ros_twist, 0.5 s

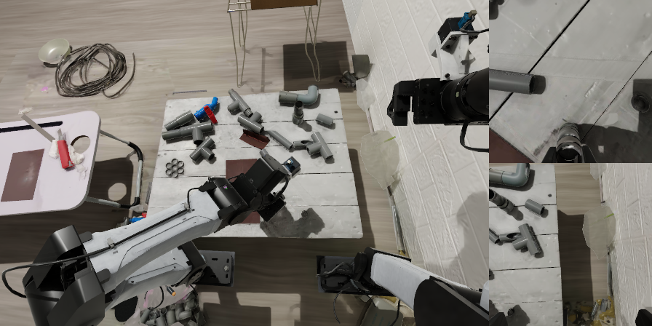R 273 -254 306, 45 1 -89, 0 -100 -1, 95. L 184 -1 65, 31 -37 -88, -75 -66 0, 20. Camera 0 0 700, 39 12 -91, 5 -99 -11

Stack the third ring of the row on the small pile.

right_twist: {linear: {x: 0.000, y: 0.000, z: 0.000}, angular: {x: 0.00, y: 0.00, z: 0.00}}
right_gripper: {position: 0.095}
left_twist: {linear: {x: -0.003, y: -0.002, z: -0.003}, angular: {x: -0.01, y: 0.01, z: -0.01}}
left_gripper: {position: 0.035}
